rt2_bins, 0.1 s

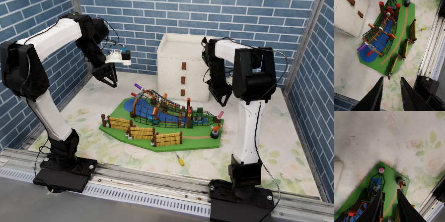R 334 -221 151, 8 -23 -97, -87 -48 4, 31. L 245 196 247, 12 -40 -91, -96 -29 0, 36. Camera -467 -153 704, 77 15 -62, 20 -98 0

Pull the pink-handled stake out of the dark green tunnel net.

0 135 132 116 122 124 116 172 130 128 124 128 128 130 152
